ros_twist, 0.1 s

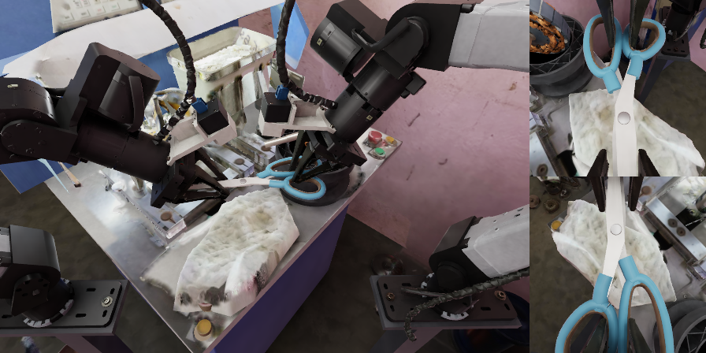R 124 -74 184, -9 56 -83, 99 16 0, 18. L 106 42 173, 12 -77 -63, -99 -16 0, 26. Camera -204 -16 506, 70 -2 -71, -2 -100 1

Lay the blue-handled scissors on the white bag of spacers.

right_twist: {linear: {x: 0.000, y: 0.000, z: 0.000}, angular: {x: 0.00, y: 0.00, z: 0.00}}
right_gripper: {position: 0.005}
left_twist: {linear: {x: 0.000, y: 0.000, z: 0.000}, angular: {x: 0.00, y: 0.05, z: -0.01}}
left_gripper: {position: 0.007}
